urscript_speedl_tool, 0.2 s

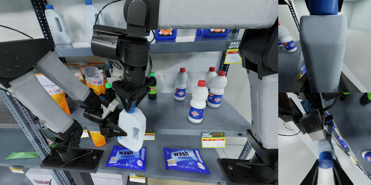R -35 202 315, -17 97 17, 66 -2 75, 33. L -59 313 335, 90 12 -42, -43 6 -90, 50. Camera 420, -2 45 90, 100 5 0

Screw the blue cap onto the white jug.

speedl(in_tool([0.009, 0.003, 0.006, -0.03, 0.04, 0.05]), a=5) # right
rq_move(170) # right
speedl(in_tool([-0.001, 0.005, 0.002, -0.01, 0.01, -0.05]), a=5) # left
rq_move(227) # left
